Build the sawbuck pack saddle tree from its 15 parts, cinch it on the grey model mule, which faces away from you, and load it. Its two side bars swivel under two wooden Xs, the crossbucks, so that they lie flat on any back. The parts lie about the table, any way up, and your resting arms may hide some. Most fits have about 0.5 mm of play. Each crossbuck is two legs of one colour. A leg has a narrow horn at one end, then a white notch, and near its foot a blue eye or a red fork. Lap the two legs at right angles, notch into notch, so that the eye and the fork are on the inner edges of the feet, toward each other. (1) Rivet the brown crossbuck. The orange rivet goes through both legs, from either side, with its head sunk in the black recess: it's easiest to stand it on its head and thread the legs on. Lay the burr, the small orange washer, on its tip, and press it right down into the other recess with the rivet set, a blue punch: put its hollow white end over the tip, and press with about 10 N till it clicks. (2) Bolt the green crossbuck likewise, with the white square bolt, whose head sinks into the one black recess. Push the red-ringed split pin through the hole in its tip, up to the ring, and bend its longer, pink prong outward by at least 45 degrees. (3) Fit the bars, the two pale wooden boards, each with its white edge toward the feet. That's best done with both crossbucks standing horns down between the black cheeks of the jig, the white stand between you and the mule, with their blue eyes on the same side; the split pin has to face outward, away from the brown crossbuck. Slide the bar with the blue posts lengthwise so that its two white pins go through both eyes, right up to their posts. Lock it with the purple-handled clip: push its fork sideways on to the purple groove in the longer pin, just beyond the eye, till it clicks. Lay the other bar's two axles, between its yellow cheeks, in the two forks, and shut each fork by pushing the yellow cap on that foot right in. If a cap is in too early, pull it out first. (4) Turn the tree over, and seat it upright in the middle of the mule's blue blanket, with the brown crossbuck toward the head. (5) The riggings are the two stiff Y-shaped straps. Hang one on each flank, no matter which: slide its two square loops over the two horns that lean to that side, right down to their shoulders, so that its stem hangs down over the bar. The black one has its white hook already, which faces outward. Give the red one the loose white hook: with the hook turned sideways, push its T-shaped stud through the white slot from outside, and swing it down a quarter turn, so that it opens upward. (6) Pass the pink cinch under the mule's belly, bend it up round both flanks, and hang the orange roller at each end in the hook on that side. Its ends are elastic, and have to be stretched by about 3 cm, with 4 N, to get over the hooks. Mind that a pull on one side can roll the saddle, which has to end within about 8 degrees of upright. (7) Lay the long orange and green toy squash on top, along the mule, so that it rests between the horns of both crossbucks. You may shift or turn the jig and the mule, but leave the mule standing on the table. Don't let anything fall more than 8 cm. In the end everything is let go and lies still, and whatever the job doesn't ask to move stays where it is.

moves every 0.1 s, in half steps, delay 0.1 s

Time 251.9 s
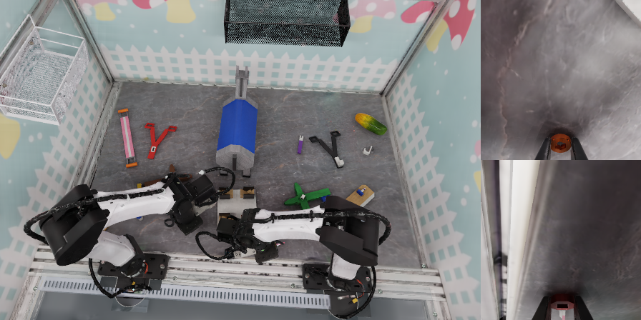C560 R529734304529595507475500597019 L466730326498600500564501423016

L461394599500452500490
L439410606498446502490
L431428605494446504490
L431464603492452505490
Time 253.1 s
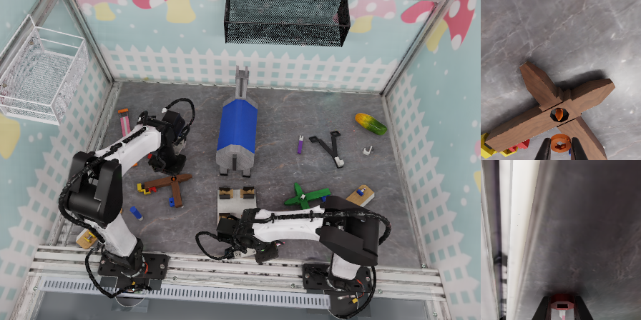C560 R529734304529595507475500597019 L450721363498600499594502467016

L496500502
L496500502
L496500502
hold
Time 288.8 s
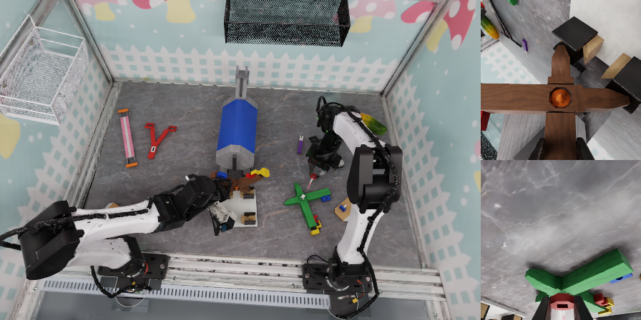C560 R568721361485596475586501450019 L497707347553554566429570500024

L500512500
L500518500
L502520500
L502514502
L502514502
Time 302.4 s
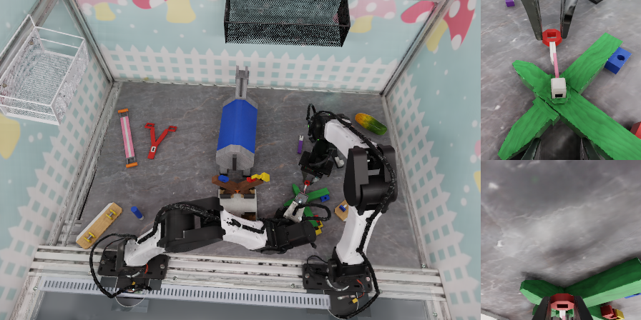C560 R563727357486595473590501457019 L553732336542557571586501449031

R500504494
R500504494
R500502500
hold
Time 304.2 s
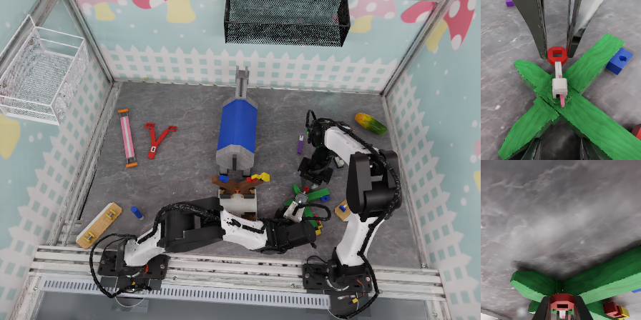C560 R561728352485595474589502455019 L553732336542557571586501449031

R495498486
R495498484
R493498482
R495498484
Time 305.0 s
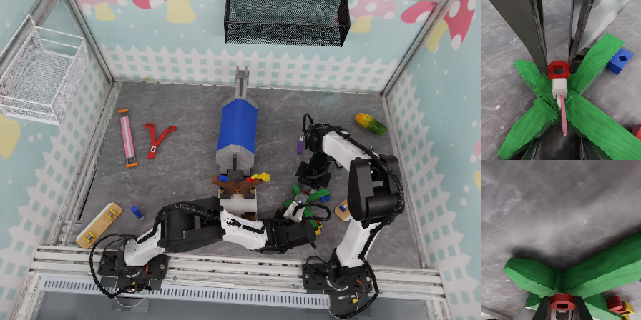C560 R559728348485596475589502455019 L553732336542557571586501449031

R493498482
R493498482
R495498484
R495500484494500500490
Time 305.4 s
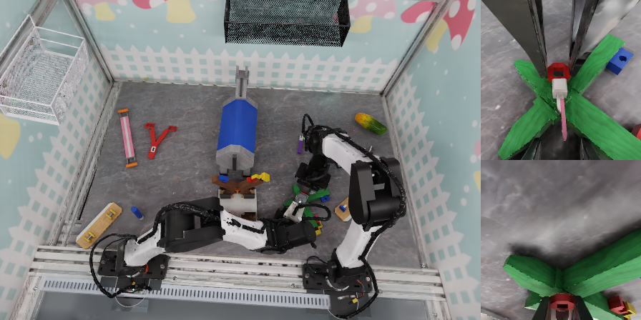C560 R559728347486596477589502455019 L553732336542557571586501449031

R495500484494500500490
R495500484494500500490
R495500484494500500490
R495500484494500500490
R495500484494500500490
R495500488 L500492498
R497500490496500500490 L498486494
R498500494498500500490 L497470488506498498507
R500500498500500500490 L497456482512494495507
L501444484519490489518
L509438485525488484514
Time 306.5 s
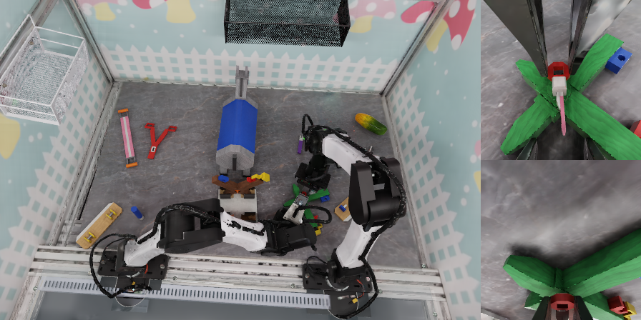C560 R559728347486596477589502455019 L552731335540555573587503450040

L523450488519492485528
L534462492511494487521
L534478496505498492511
L524504498504500498506
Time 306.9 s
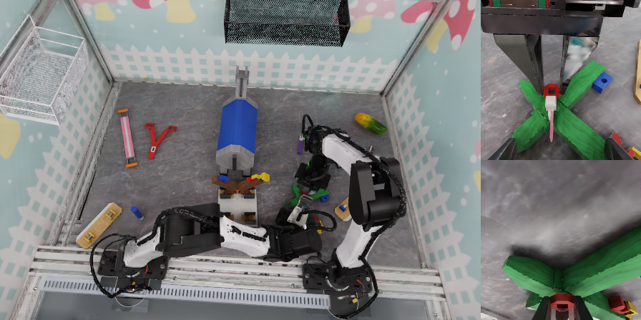C560 R559728347486596477589502455019 L556722334541544580589501454070

L514532497500502506506
L512542499501502508500
L512534499498502506500
L510526501
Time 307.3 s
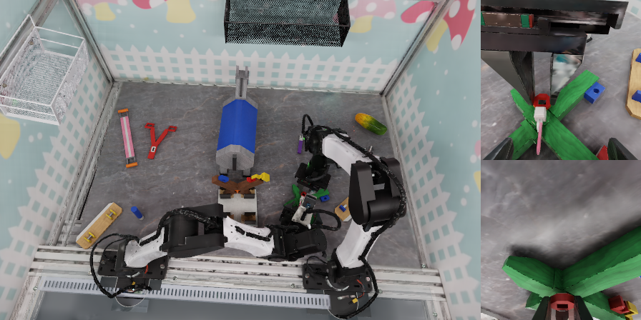C560 R559728347486596477589502455019 L559722334540543581589500455075

L510524503500504504500
L508526501498504506500
L504528500498504506500
L504524500498504506500
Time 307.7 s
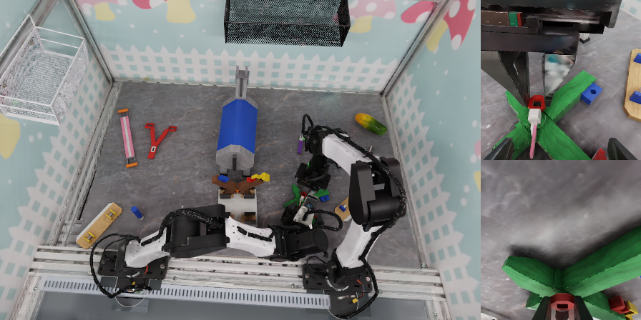C560 R559728347486596477589502455019 L560723335541542581589500455075

L502524500498504506500
L502524500498504506500
L502524500498504506500
L502522500
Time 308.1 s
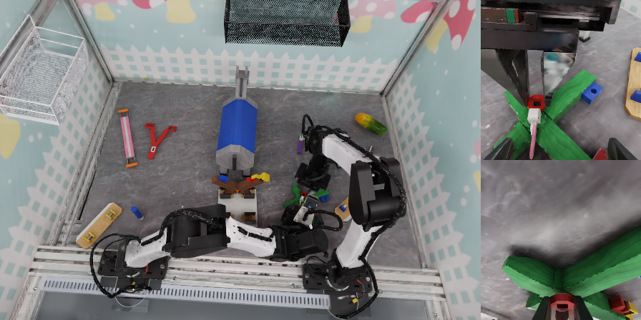C560 R559728347486596477589502455019 L560723335540543581589501455075

L504514498
L506506498
L506500496
L504500498
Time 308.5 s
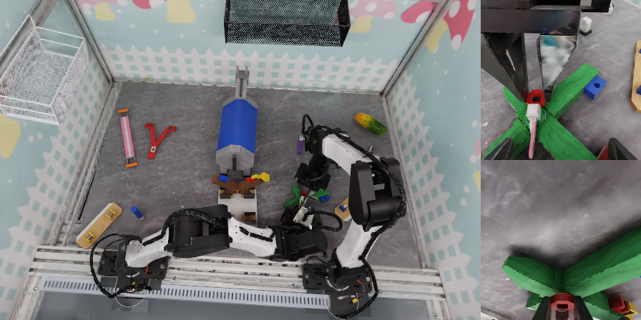C560 R559728347486596477589502455019 L560726335540544580589503454075

hold
hold
hold
hold
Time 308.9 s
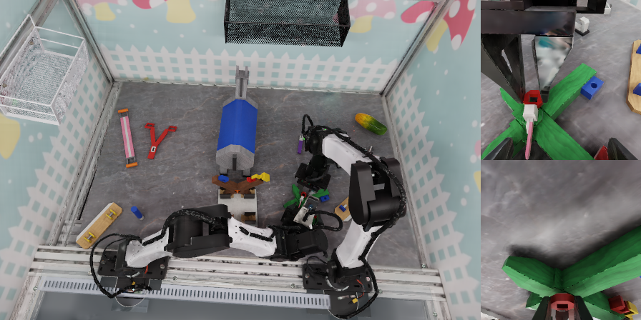C560 R559728347486596477589502455019 L560726335541544580588502453075

L498500500500498500460
L498500500500498500460
L500500500500498500460
L502500496500500498472
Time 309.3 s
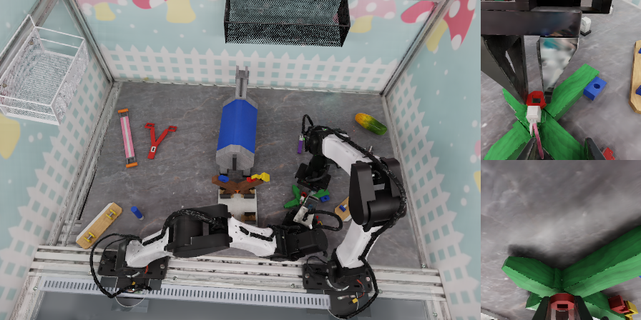C560 R559728347486596476589502455019 L560726335540544580589503454032

L504500494500502498481
L504500496498502498495
R498500504 L504500496
R498500504 L504500496
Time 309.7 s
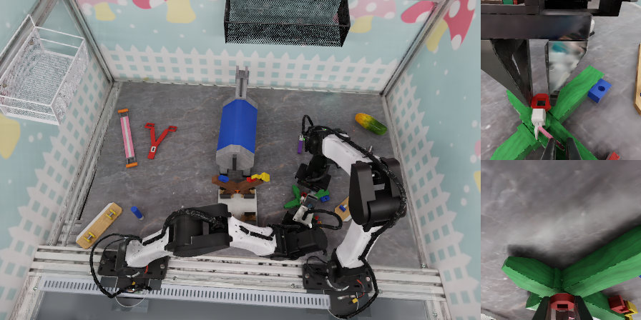C560 R559728347486596476589502455019 L559726336539544581589503455008

R498500504 L504500496
L504500496
R498500504 L504500496
L504500496
L504500496
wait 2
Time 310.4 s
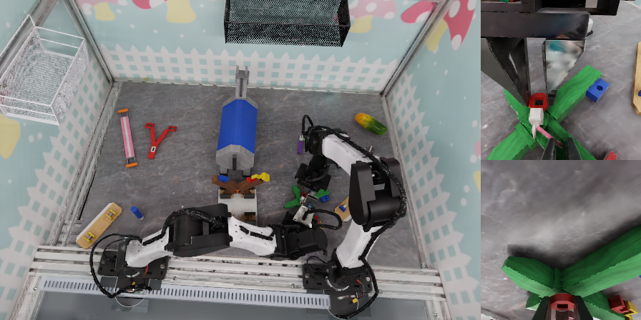C560 R559728347486596476589502455019 L560726336540544580589502454008

hold
hold
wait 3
L496500502
L493502509
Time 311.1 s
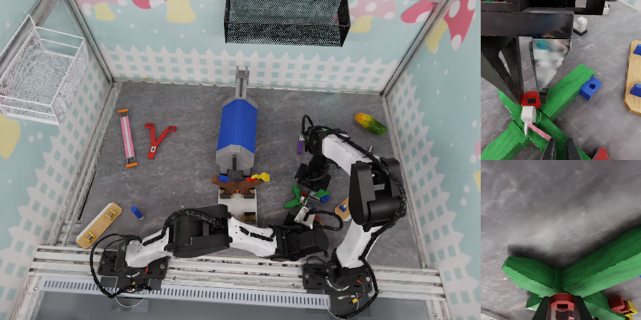C560 R559728347486596476589502455019 L561725334542545579588501453008

L491502509
L491502509
L490492507
L490480505
L488452501502498504500
L484424499500500504500
R498500502502500500514 L472380508497512508520
R498500502502500500514 L465336516491522511520
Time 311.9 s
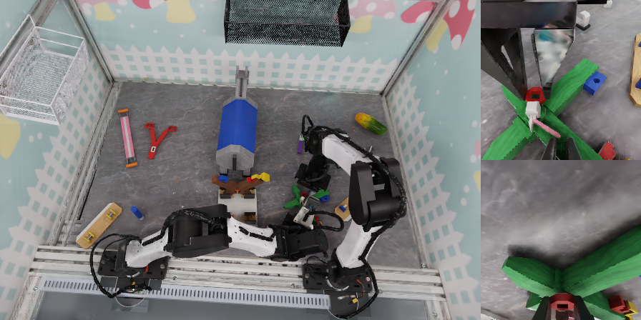C560 R559728347486596476589502455019 L559725334540547579588505452012

R500486502502500500512 L443314522485540517539
R504468500 L416326530482552529529
R505438490510492501506 L389362519482560535540
R507410482520484503506 L378392502483566539530
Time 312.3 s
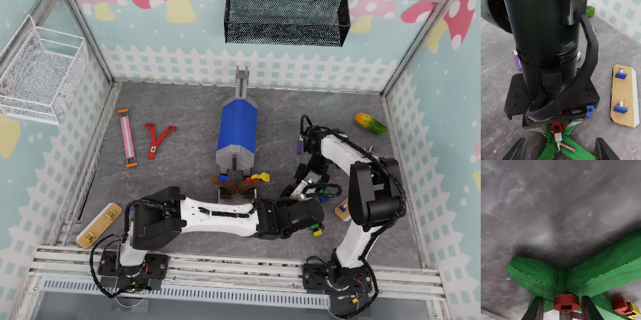C560 R558727347486596477590502456032 L553694339550552569580502440060

R509402461546462503512 L368428501484560535524
R514412441564444502509 L364444511486550529509
R521446426578428495505 L354460530488534523500
R524466442590422490500 L350466542489524517500
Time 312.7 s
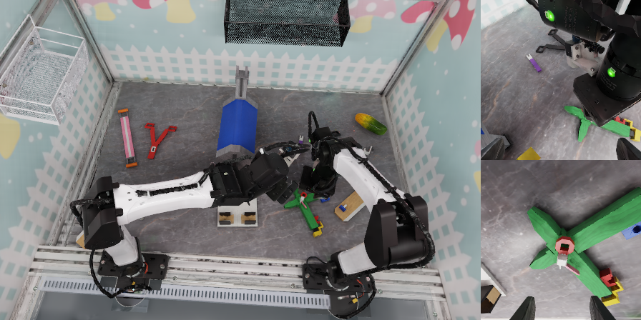C560 R558714339485599499595515473045 L533678346557563554565506424090

R522490468595422484500 L344466537491520511500
R519502487597426479500 L342464529492518507500
R515520507583442478500 L338460507494516502500
R509530521569456479500 L341458493496516498500
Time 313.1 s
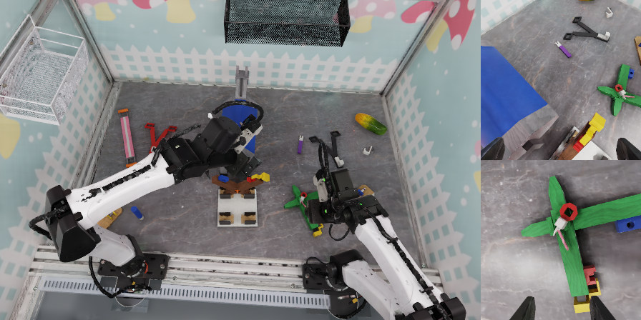C560 R561714326481592535598514516045 L508671358554567551564506424090

R504524534545474485500 L354468474498518496500
R502516536531486490500 L367476463500518494500
R501492540524494494500 L419500465500518496500
R500482536522496497500 L466518472500520496500
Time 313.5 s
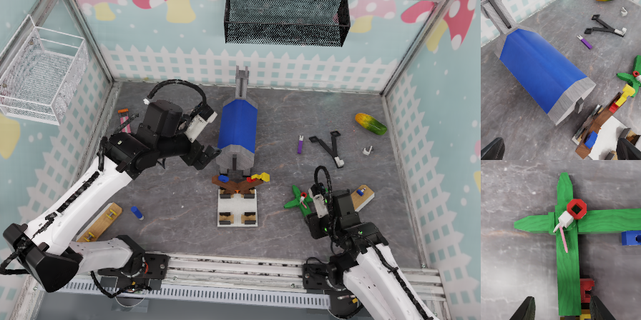C560 R562722325480586547595504532045 L482664360555565552566504425090

R502476532518498497500 L507528483498518496500
R502480528516500497500 L522530493498516496500
R504482526514502497500 L520510499504510494500
R504482524514502499500 L516498501506510494500
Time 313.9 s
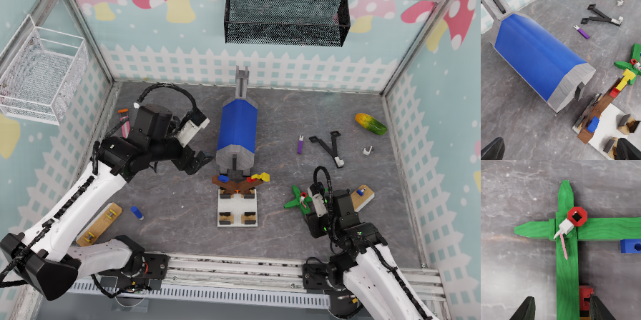C560 R562722327480584550594503533045 L480669358556567548563502422090

R503484520512500499500 L512492497506508494500
R503488514508500499500 L510492497506508494500
R501492508 L510492495506508494500
R502494506 L510492495506508494500
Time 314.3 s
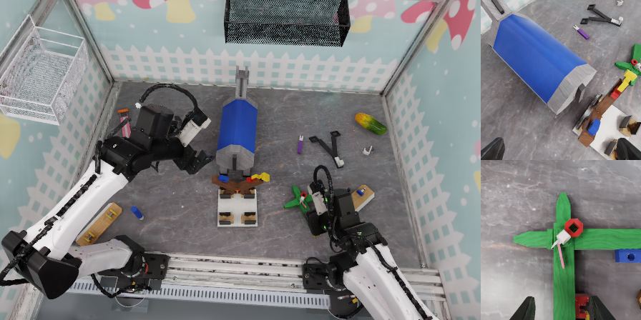C560 R562720329480582553594501534045 L480669359557567547562503422090

R502496502 L508494493504506496500
L504492494504504496500
L502492496
L500494496
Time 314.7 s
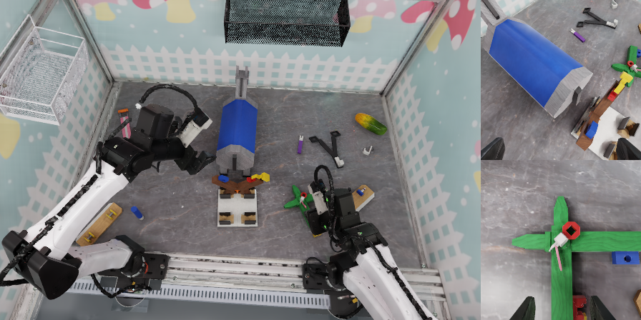C560 R562720330480582554594500534045 L481669358560565547560502420090

L500496498
hold
hold
hold
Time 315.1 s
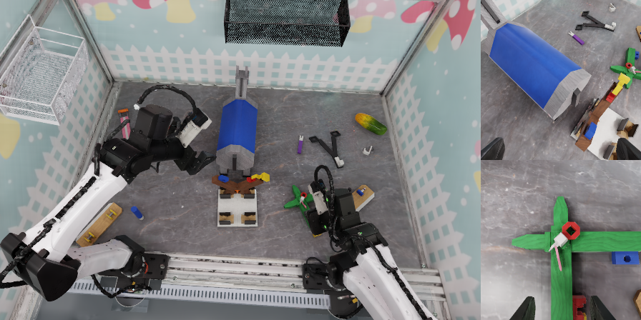C560 R562720330480582554594500534045 L482668358561564547560503420090

R496508506
R495516514
R491532521
R490542523
R489544519
R491536517
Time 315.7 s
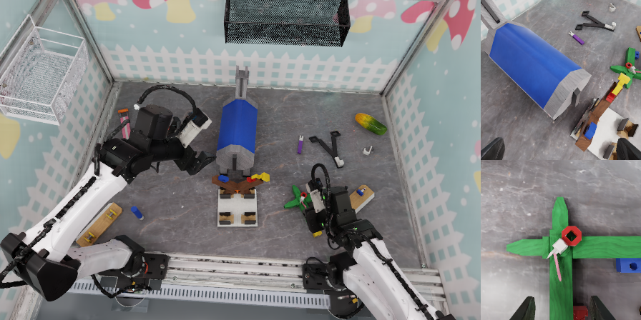C560 R561724332481583553594500534045 L482668358560564547560503420090

R493528513
R495528508
R496528504500500502500
R496526502
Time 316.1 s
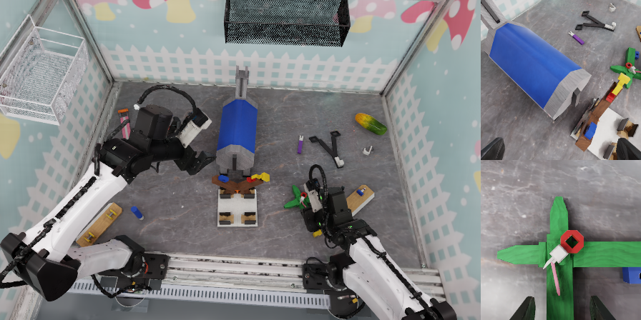C560 R561728334481582554594500534045 L482668358560564547560503420090

R496526500
R496526498
R498526496
R498520496
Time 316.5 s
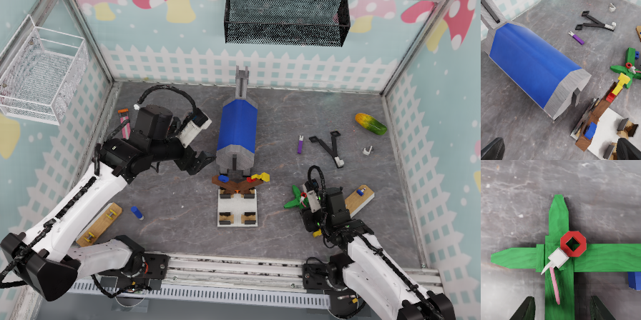C560 R561730335481582554594500534045 L482668358560564547560503420090

R498516496
R498512494
R499514492
R499516492
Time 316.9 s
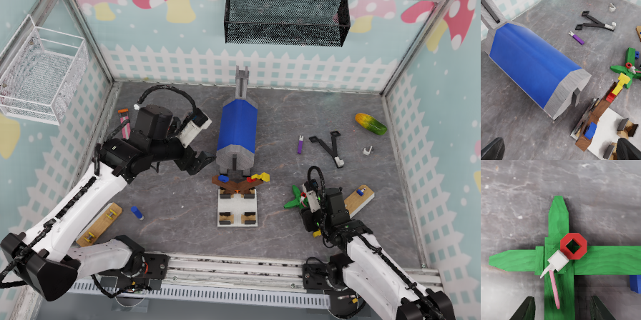C560 R561730335481581555594500534045 L482668358560564547560503420090

R499516492
R499512492
R500506496
hold
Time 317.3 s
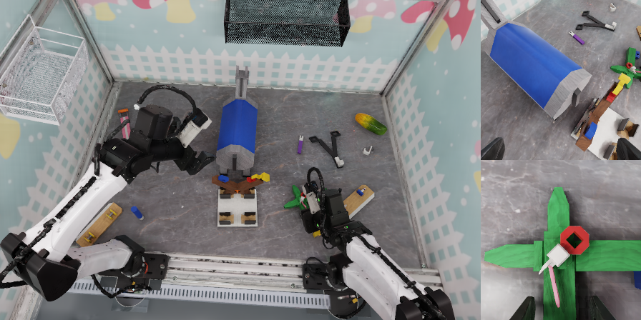C560 R561732334481582554594500534045 L481668358560564547560503420090

hold
R500502498500500500460
R500502498500498500460
R500502498500498500475
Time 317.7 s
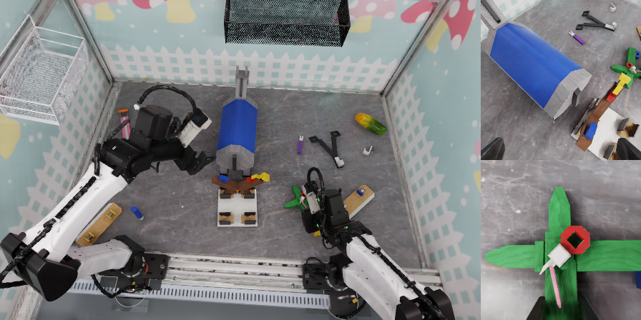C560 R561732334481582554594500533025 L481668358560564547560503420090

R500502498500498500477
R500502498500500500477
R500502498500500500477
R500488498
R500476498
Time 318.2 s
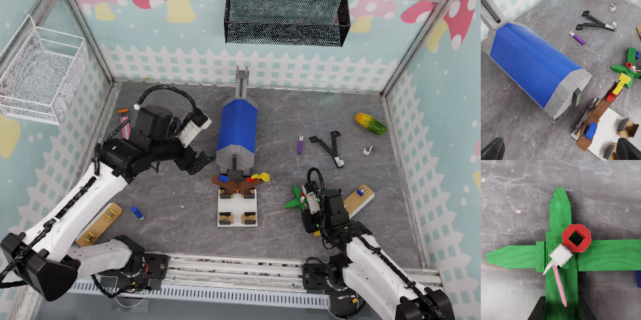C560 R561732334481582554594500533024 L481668358560564547560503420090

R500446496500498498490
R498418496500496496490
R491394489507480485490
R489388479514466475490
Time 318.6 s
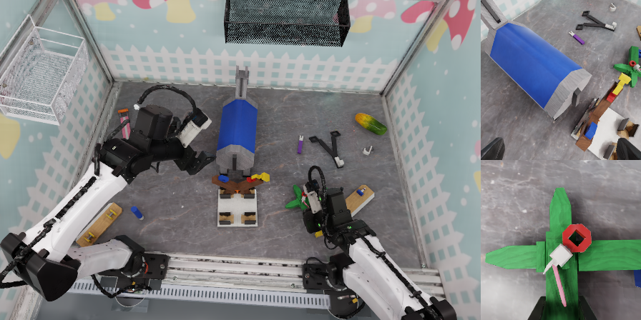C560 R560726333480582553594500535024 L481668358560564547560503420090

R491404455523446454490
R498420440528432440490
R499432448535424429490
R504436466541424425490
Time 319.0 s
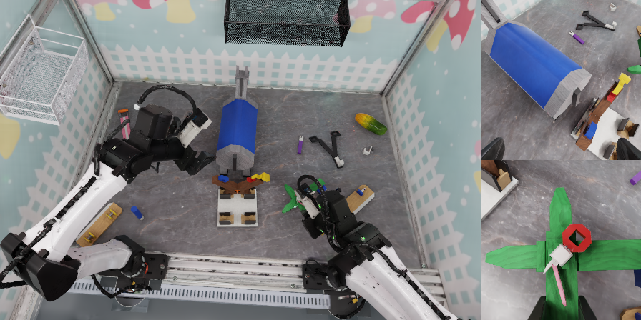C560 R555712327476578558576479561024 L481668358560564547560503420090

R491438493549426425490
R479434511555428426490
R463430523561428428490
R452426527565430429490
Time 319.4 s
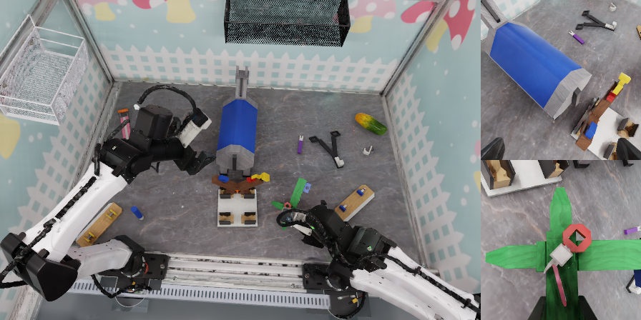C560 R551707321476575562529445578024 L481668358560564547560503420090

R435418524572430435490
R423410521574430441490
R401408523577434447490
R386412528577438451490
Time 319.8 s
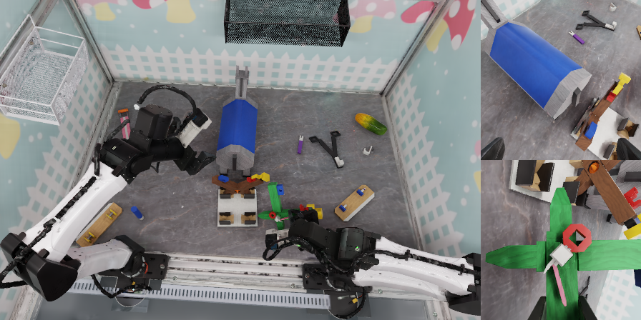C560 R541703321472566570472425560024 L481668358560564547560503420090

R366426531577444455490
R352436534576446461490
R368454531566458471490
R391470525555468482490
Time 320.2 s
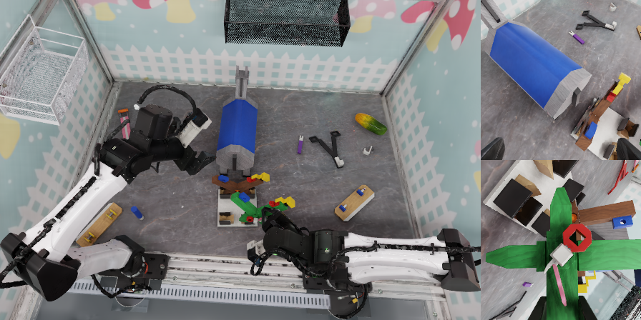C560 R522701323465554576434428520024 L481668358560564547560503420090

R433476519540482495490
R459472515528492506490
R477464514521500513490
R485464511515504513490
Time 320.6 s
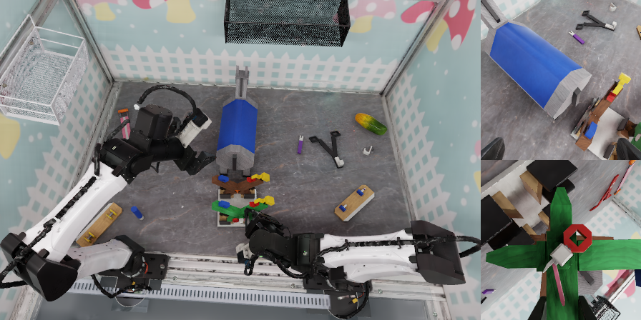C560 R513704325459546578425434500024 L481668358560564547560503420090

R489466511511504511490
R493470511509506509490
R495472508509506507490
R497474508509506507490
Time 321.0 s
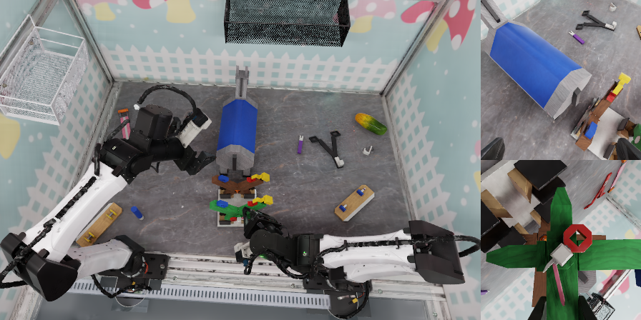C560 R511703325457544579427432498024 L481668358560564547560503420090

R495476508507506508490
R494482506504504506490
R496486504
R496488502
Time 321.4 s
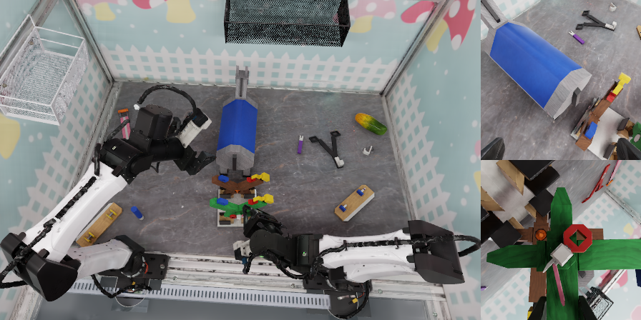C560 R511702326458541581428431498024 L481668358560564547560503420090

R496490500
R494490500
R496494500
hold
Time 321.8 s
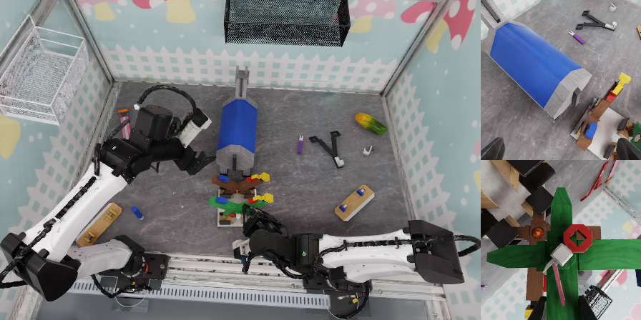C560 R511700326458540582428430497024 L481668358560564547560503420090

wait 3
R500508500
R502516500496498502490
R502524500
R504534500
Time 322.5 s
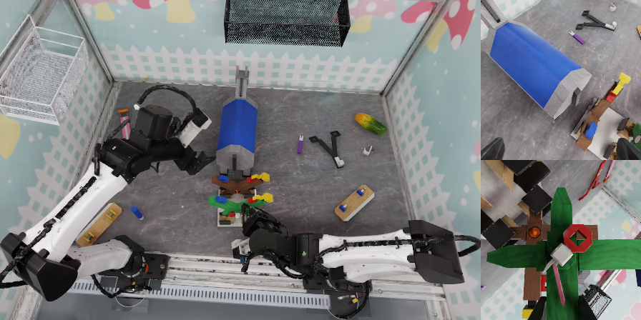C560 R510700326458539582430429497024 L481668358560564547560503420090

R504542496
R504544496
R504536498
R504532498
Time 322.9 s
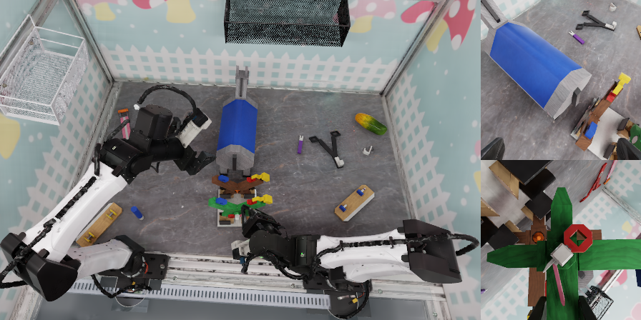C560 R510703326458539582430429497024 L481668358560564547560503420090

R504534498
R506532498
R506530498
R506524498
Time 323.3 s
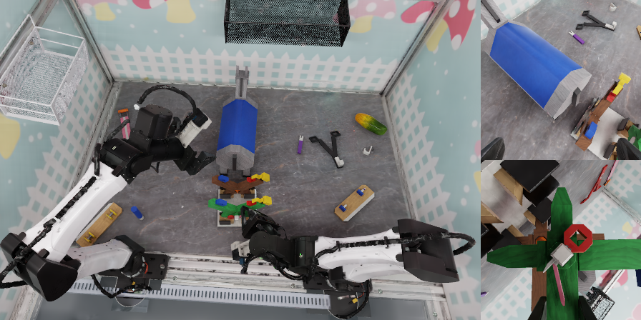C560 R510704326457538582430428497024 L481668358560564547560503420090

R506522498
R508522497
R508524497
R506522498
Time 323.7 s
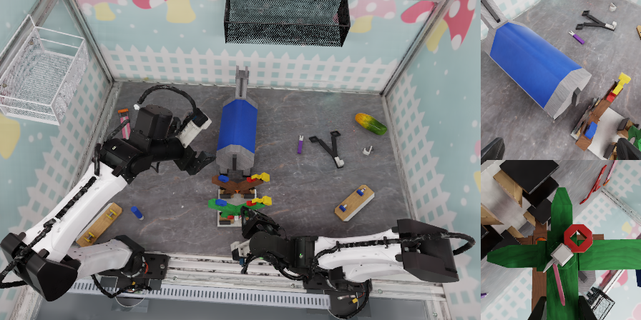C560 R510705326457539581430428497024 L481668358560564547560503420090

R504514500
R502506500
hold
hold
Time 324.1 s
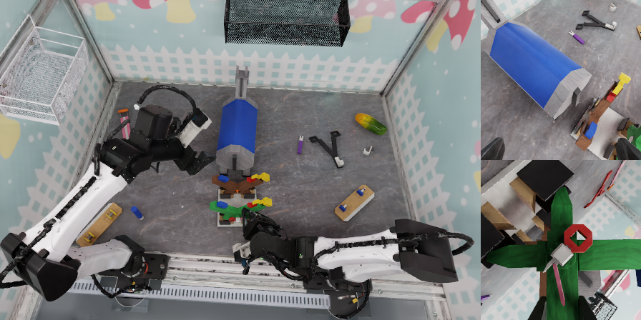C560 R511707326457541581429430497023 L481668358560564547560503420090

hold
R500504500
R500508500500502504490
R500514500
R500518502
